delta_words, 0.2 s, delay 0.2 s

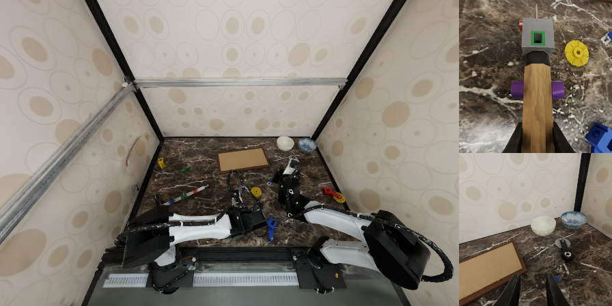R 270 610 409, 26 18 95, 95 13 -28, 25. L 55 714 230, 12 81 58, 97 -22 10, 28. Camera 799, 0 77 63, 100 0 0

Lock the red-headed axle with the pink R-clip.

R close 1 L left 8 down 3 away 2 tipaway 1 tipleft 2 close 28
